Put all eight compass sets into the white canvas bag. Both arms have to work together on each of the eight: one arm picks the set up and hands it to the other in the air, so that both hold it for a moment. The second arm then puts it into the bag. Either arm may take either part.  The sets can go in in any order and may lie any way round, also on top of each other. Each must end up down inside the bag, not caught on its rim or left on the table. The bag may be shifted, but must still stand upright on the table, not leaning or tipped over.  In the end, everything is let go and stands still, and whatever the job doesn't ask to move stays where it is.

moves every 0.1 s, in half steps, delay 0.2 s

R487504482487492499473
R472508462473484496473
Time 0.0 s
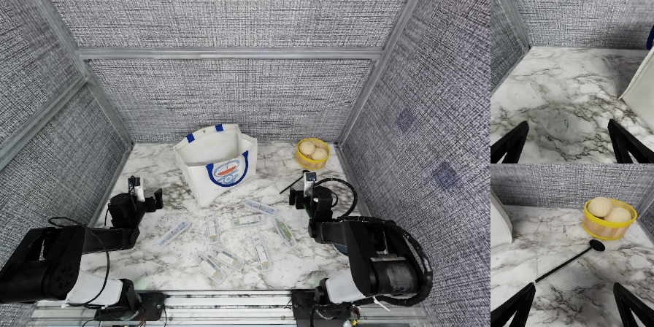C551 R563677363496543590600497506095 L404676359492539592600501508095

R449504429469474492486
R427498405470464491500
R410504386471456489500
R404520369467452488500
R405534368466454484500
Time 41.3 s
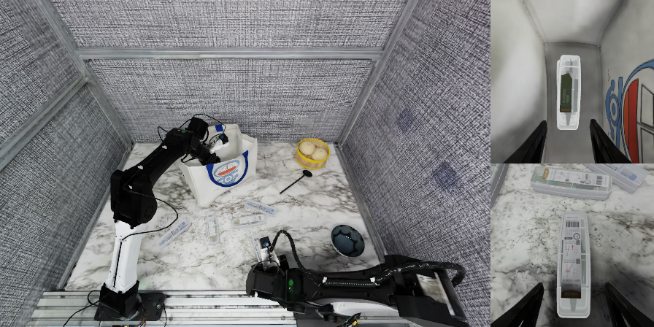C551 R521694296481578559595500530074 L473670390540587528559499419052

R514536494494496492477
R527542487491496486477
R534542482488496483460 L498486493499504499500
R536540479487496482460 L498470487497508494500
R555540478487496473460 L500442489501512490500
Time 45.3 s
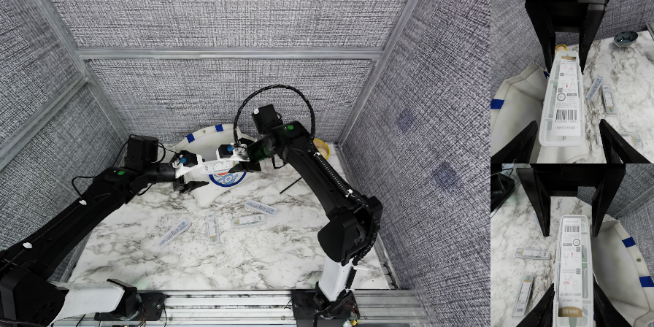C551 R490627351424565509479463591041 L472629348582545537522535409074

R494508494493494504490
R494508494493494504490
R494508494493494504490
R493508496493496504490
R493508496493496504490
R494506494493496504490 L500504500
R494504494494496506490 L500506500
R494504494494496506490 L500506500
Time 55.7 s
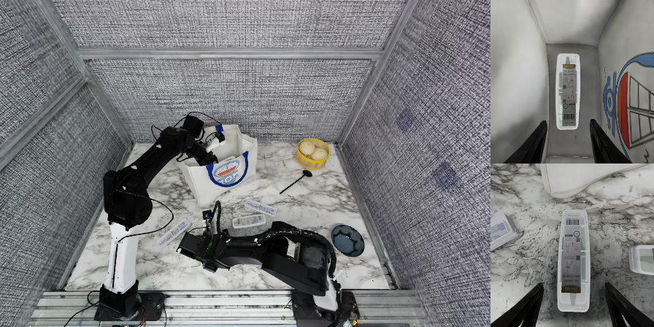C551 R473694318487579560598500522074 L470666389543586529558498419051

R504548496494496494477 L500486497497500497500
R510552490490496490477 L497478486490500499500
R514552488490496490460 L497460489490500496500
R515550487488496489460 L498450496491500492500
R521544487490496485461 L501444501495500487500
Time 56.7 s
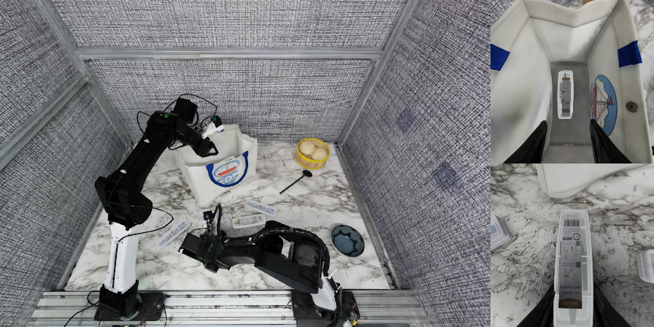C551 R473696320487577562597499522040 L472645388550580532557497418051

R462342497502410513490 L478390451526510453500
R472338498507388515490 L473402436529514453500
R500356503517370511490 L470430421536524460500
R513374504524360509490 L470452416542530468500
R521378512531358508490 L470472410551538482534
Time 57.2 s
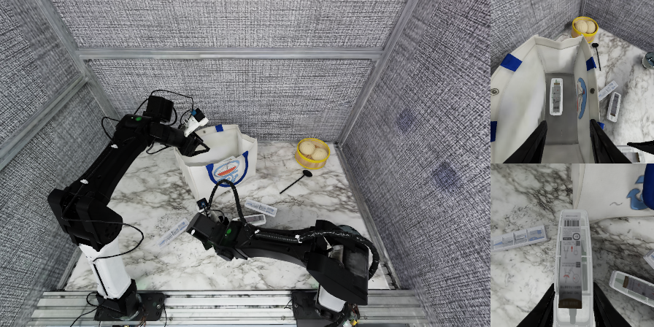C551 R474672321463576553582500557040 L466629376567565536554491416051

R523374516536356509490 L473478407559542490534
R527386526536364509490 L473480419569542500519
R529390533533370512490 L473484427574540507500
R526394545531386513490 L495490448567532508500
R524406550529400511490 L519498460557526510500
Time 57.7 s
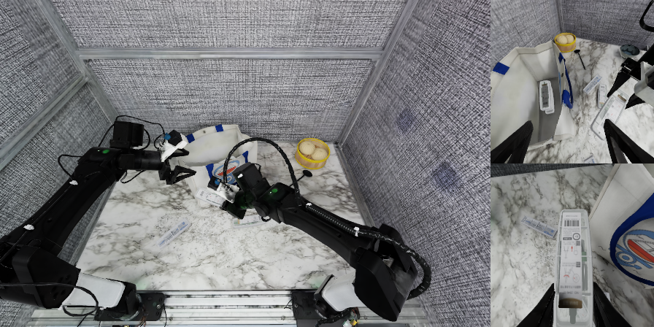C551 R486650335434570529529488595040 L459626353578551537538509408085

R508408541526420511490 L549514495536518506500
R496406530524436512490 L571526521517512505500
R480424498517452511490 L570522537510506504500
R470442474507462510490 L560520541504502501500
R475470465500474508490 L543510536504498498488
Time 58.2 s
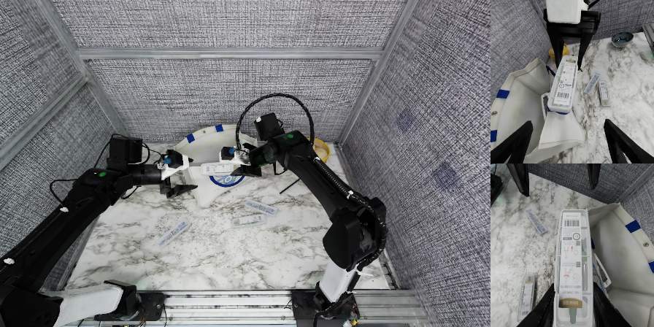C551 R492632354425565513488467593040 L465627344581546536523533408085

R477484469495480509490 L533502532504498498488
R487498479493488507490 L516494524506498497493
R495502487492492506490 L505494518506500497500
R493500490492494506490 L502494518506500497500
R491500489493492507490 L500494517
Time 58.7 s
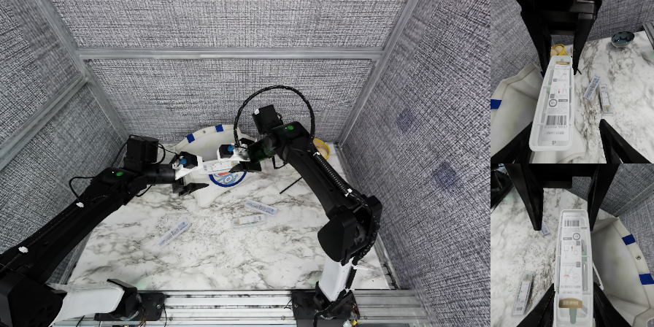C551 R491628352425565510480463591040 L472629346581546535521533408074

R488498489493492507490 L503494517
R490498490494492506490 L503494517
R490498490493492507490 L502494518
R490498490496492507490 L500494517
R489496492496492507490 L502494518
R489496492496492507490 L502494518
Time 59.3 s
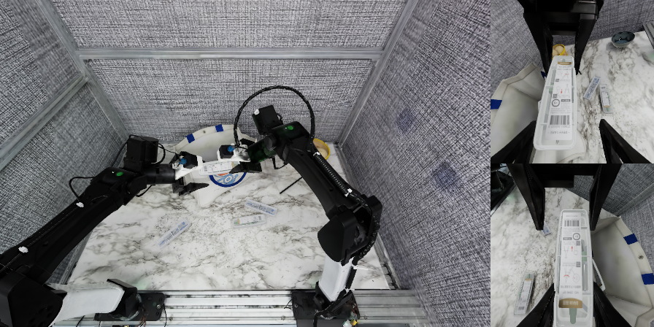C551 R491628352425566509480465591040 L472629346581546535521533408074

R489496492496492507490 L503494517
R489496492496492507490 L502494518
R489496492496492507490 L502496518
R489496492496492507490 L502494518
R490494493496494507490 L500494517
R493490496499496507490 L500494517
R496488496500496506490 L503494517
R496488496500496506490 L503494517
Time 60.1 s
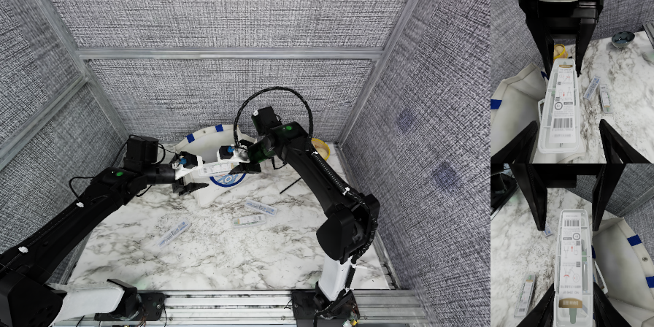C551 R490629351425565506478466592040 L472629346581546535521533408074

R494488497 L502496516
R494490497 L502494518
R494490497 L500496517
R494490497 L500496517
R494490497 L508496527506498497500
R494490497 L515496536506498497500
R496490499 L516498538506498497485
R496490499 L519500535504500498485
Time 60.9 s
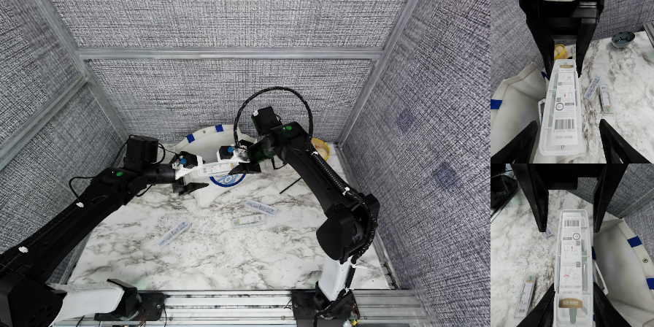C551 R490629351424565506478466591040 L472628346581546536521534408074

R496490499 L516492529507500496460
R496492499 L513482527510500496460
R496492499 L507484518508500497460
R497492500 L504488510508502497461
R497492500 L504488510508502497461
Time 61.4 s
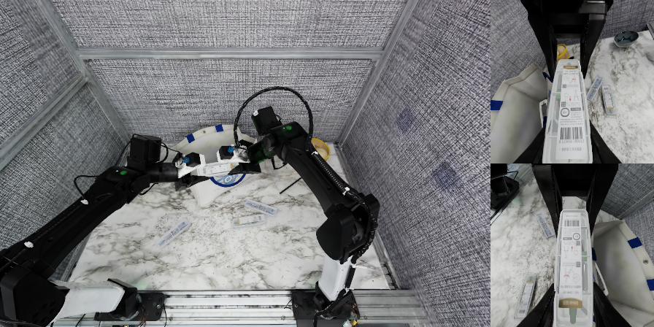C551 R490629351424565505477466591040 L473629348581546537522534409040

R497492500 L504488510508502497461
R497492500500500503527 L504488510508502497490
R497492500500500503527 L504488510508502497490
R497492500500500503524 L504488510507502498490
R497492500 L504490507506502497490
R499492501 L503494506
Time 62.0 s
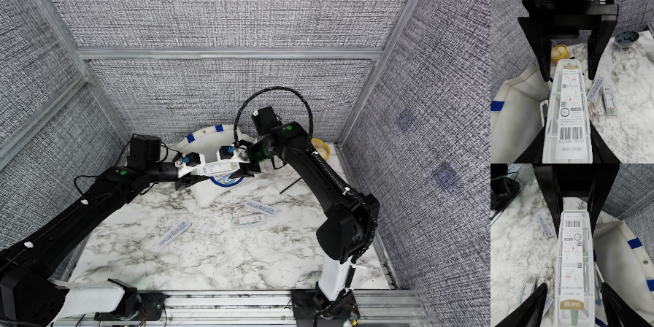C551 R490629351423564505477466591065 L473629348581545537522535409039

R499494501 L503494506
R521498490497496500508 L485502483496508499490
R543500478493490499508 L468508461489516497490
R575498494497492500505 L427492480481496493490
R597492515501496501500 L393476511474472489490
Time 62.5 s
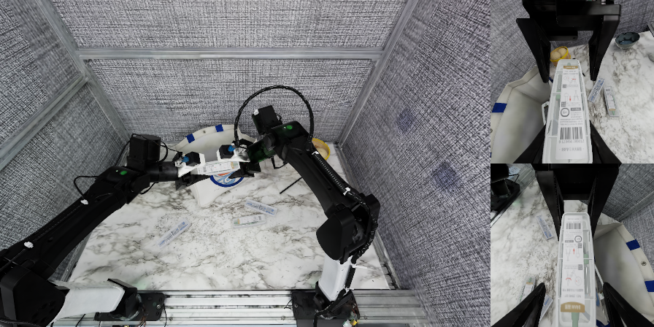C551 R490628350423563504477466591071 L473628348582544537521536409039

R602516518500504500500 L419486561455452490490
R598546511496508499500 L463496597435444487490
R559598476483506492494 L504518617429450496490
R527622448477504489494 L514552621425454509490
R504624435479502491500 L518582620437468528490
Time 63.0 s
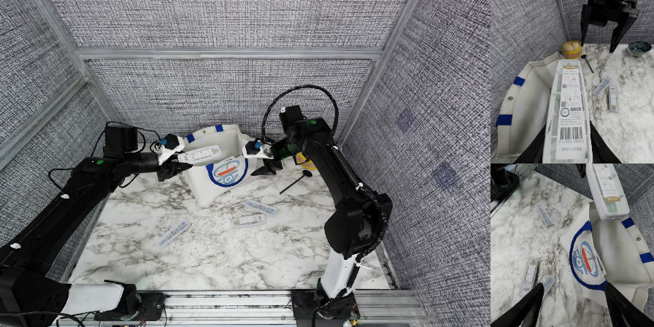C551 R509632355423564505481469593073 L459622357576546546542519411039

R499622435481504491500 L520592618450482541490
R500628442483506489500 L524602623468490542490
R500636448481506488500 L528612621481492540490
R503634453483506489500 L526636586484490531490
R505632457483504489500 L524648559482486524490
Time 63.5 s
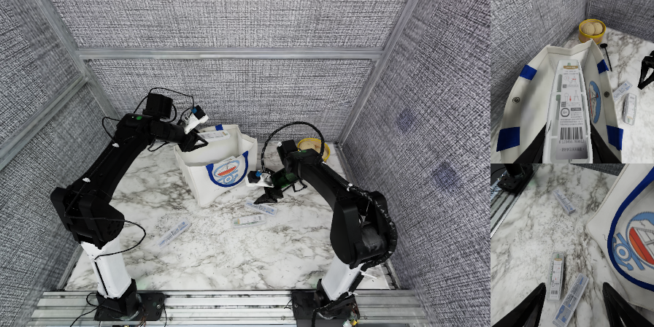C551 R511661342427567492481490598068 L467631387561567543554505416039

R508622469486504489500 L512634514478484517490
R508612474487504490500 L506610497482482510490
R508584480493502490500 L500594483482484507490
R510560484494502492500 L495570479485486507490
R507530496501500493500 L497520489494492503490
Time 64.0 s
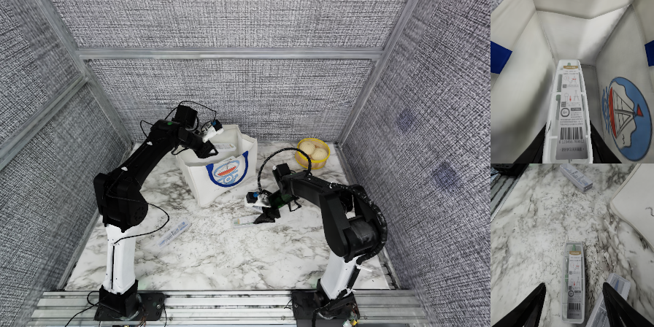C551 R511683334429569486483502598068 L471656392549579536558502418039

R509510503504500496500 L498492496
R510508498503500494500 L499482499
R511508494500500494500 L497486497
R508508491498500493500 L499490499
R510508490498500493500 L497496497
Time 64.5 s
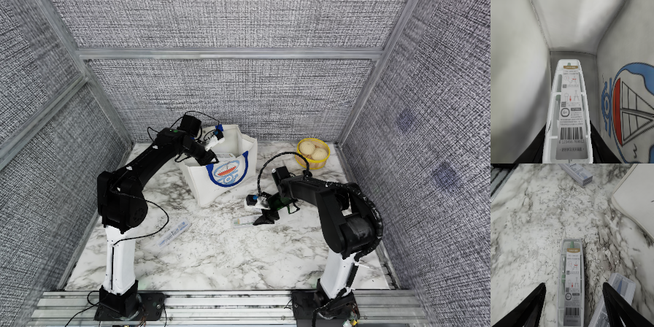C551 R511686335429569487483500599068 L471663390546582533560499420039

R510508490498500493500 L497496497
R511508491498500493500 L497496497
R511508491498500493500 L497496497
R511508491498500493500 L497496497
R510508490498500493500 L497496497
R510508490498500493500 L497496497
R508508491498500493500 L497496497
R508506491 L498496496
R508506491 L497496497
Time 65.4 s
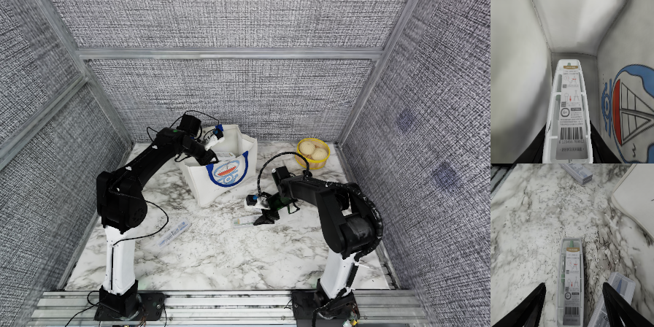C551 R511686335429569488483500599068 L471662390546582534561499420039

R508506491 L498496496
R508506491 L498500496
R507506490 L498500496
R507504490
R507504490
R508506491
R508504491
R508504491
R507504490
R507504490
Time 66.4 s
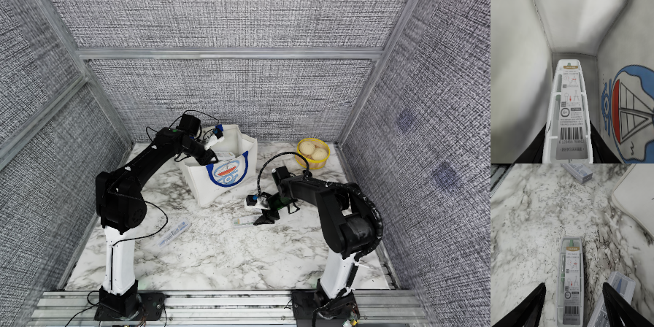C551 R511687335429570488483500599068 L471661390546582535561499421039

R507504490 L500504497
R508504491
R508504491
R507504490
R505504489
R505508486 L500500500499502501514
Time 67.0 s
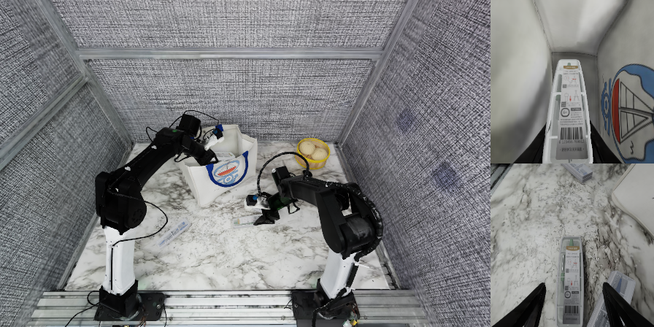C551 R511687336430570488483500599068 L471662390546582534561499421039

R507514481500502494500 L500500500499502501514
R504528482500502494500 L500498500499502501513
R501538484497502494500 L502498504
R496538493 L502496504
R496542496 L503498506
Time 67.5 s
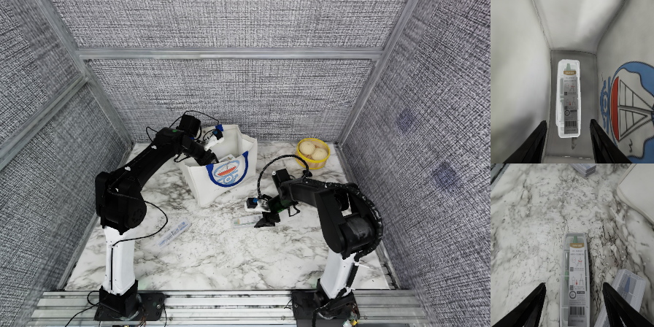C551 R512689334431571488483501599068 L470662389545583533561498421052

R497552489 L493502493487498499500
R497554486496500496500 L485504481472494501500
R501552484494500494500 L484470499482494496500
R504550484494502494500 L488452519491494495500
R509550481491502492484 L485432513506500494500
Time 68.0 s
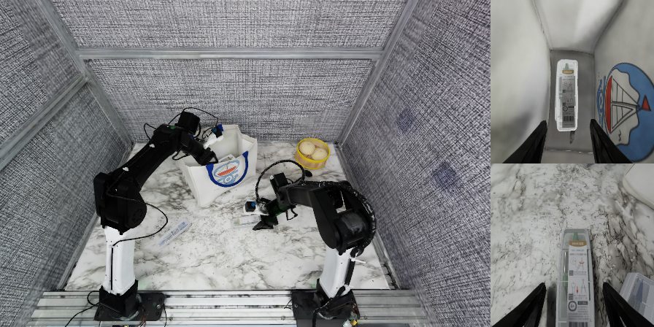C551 R510695334431571488483500599068 L470657388545583532562497421052

R515556476487504488484 L482414505518506495500
R516550471486504486460 L488414478527512498500
R519546471486502486460 L496392460540518499500
R518538467484500488460 L507366440555526492500
R516530460480500489460 L520350436568532484500
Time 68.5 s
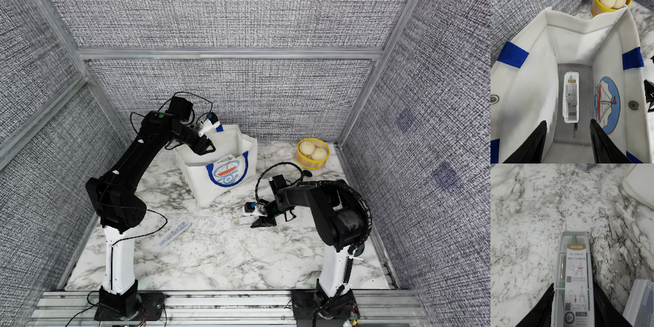C551 R509696334428568488484500599042 L469640388548579539561502421052

R517492459480498489460 L519378419570536476534
R519454460480498489490 L515404409567538470534
R516412466488496486490 L502450402560536463518
R508376483503494486490 L495470404559536459500
R483346503520488488490 L487500407553534454500
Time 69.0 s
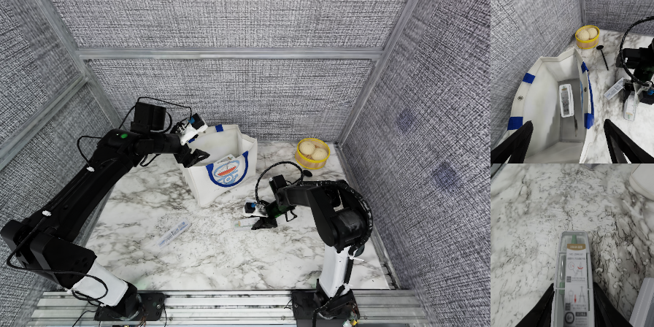C551 R510694331430570483483507598042 L468619365563557553549523416085

R466340506525480488490 L483512411550534451500
R451356505524474487490 L481522416548530452500
R446372504521472484490 L478528416546528452500
R441376507524476487490 L479548433532514461500
R435378513525478488490 L478568451519502468500
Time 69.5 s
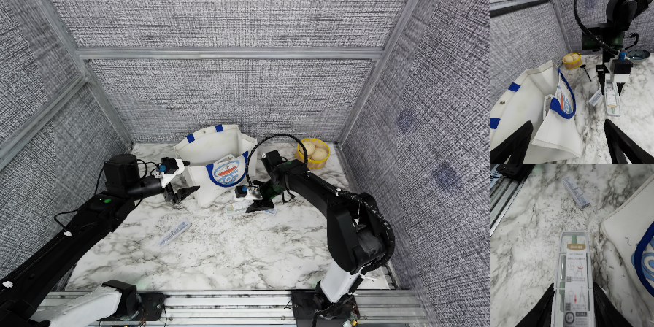C551 R502663336434575490473489596042 L462630342582526551543529415085

R438402507520484491490 L521538490511500480500
R442422500513490493490 L556508520508502486500
R460458487504494493490 L576472537511504491500
R470478482500498494490 L573466537511502494500
R486498486497500494490 L550462534511498494488
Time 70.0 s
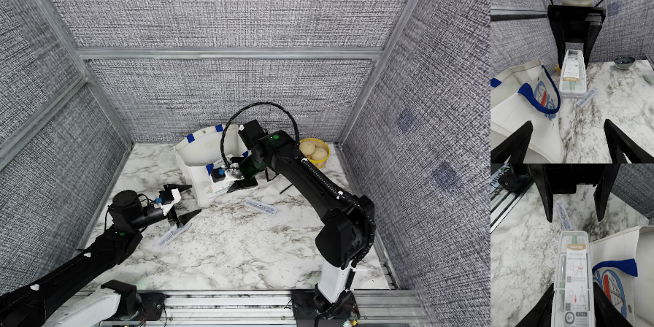C551 R487637339435576496460471587042 L465644332588513547542525413085

R494506494497502494490 L537468530510498496488
R499506501 L516484518506498497493
R500504506496502499490 L506492508
R499502504 L500494508
R499502504 L500494508
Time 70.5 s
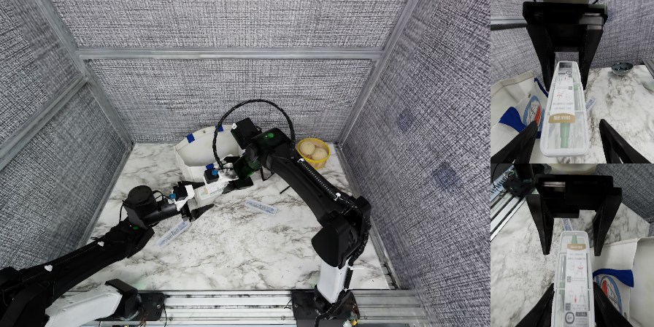C551 R484635337437577495458472586042 L474640334589510544540528413074

L500498508
R496502502 L500500508
R496500502 L500500508
R496500502 L500500508
R497500503 L500500508
R497500503 L502500510
R496500502 L500502508
R496500502 L500502508
R494500503 L500504508
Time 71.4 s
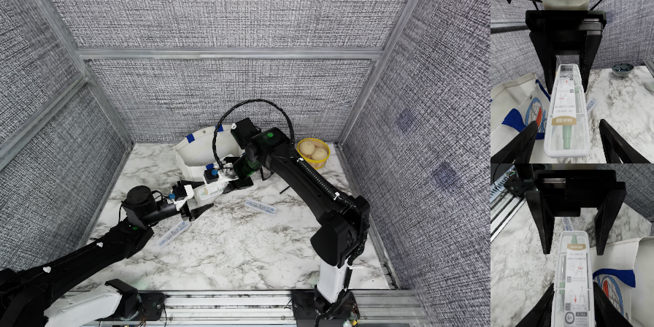C551 R484636337437578494458473587042 L474639334589508544540529413074

R497500503 L500504508
R497500503 L500504508
R497500503 L500504508500500500460
R496500502 L500504508500500500460
R496500502 L500504508500500500460
R494500503 L500504508500498500460
R496500504 L500504508500498500461
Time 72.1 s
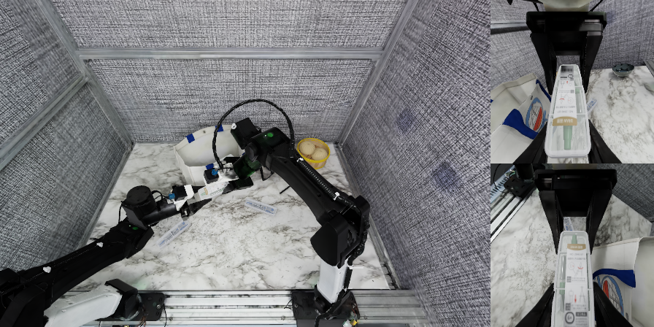C551 R484636337437578494458473587042 L474639334589508544540529413040

R496500504 L500504508500498500461
R496500504 L500504508
R496500502 L500504508
R496500502 L502504507
R496500502 L502504507
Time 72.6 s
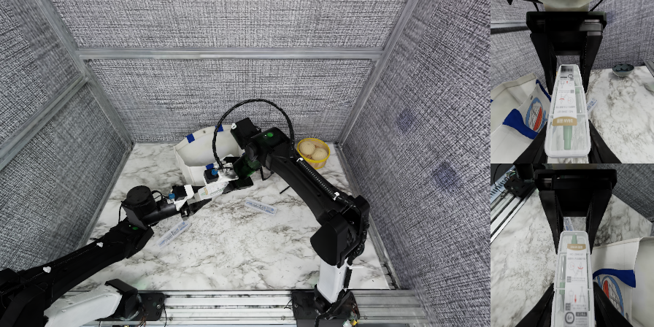C551 R484636337437578494458473587042 L474639334589508544540529413040

R497500503 L500504506
R497500503 L500502506
R496500502500500503525 L500502506
R496500502500500503525 L500504506
R496500502500500503523 L500502506
L500502506
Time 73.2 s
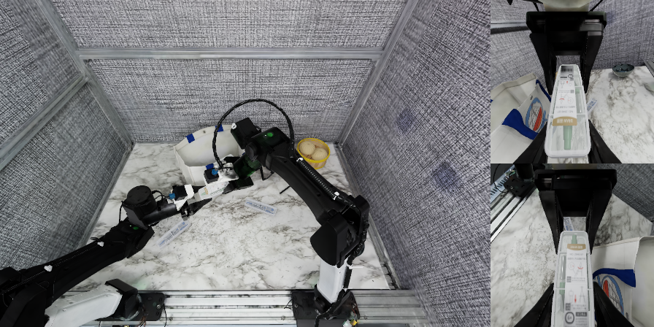C551 R485636337437578494458473587054 L474639334589508544540529413040

L500502506
L500502506
L500502506
R522496488494496497508 L484518482493508502490
R545490476491492495508 L468534458485516505490
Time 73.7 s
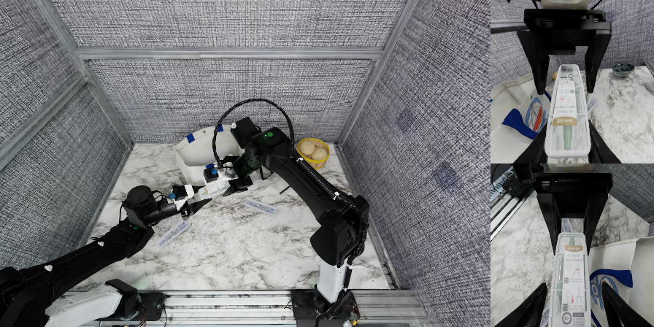C551 R484635337436577495459472587066 L474639334589508544540528413040

R566482497493494496505 L426546473469498506490
R578470520 L392544497455476507490
R589466552506510506500 L406502554446460507490
R596480570509524508500 L437468595437454508490
R596532553499540507493 L476440615435460513490
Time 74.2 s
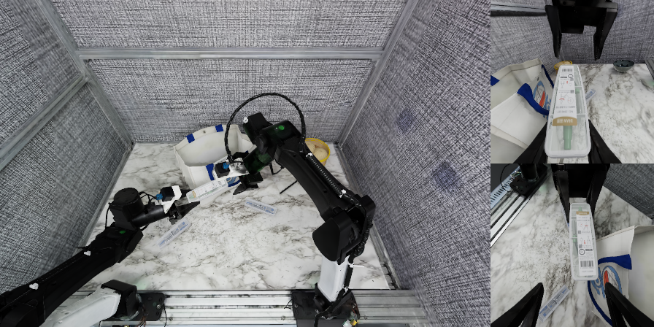C551 R493632340436577494460474588074 L462643334585515550547518414040

R590566533493550504493 L487438615435462518490
R579584512490556504500 L498472606438476532490
R571584518492560503500 L504502603442488547490
R567586528494562503500 L515538609452506559490
R570590537496564502500 L519562607462520569490
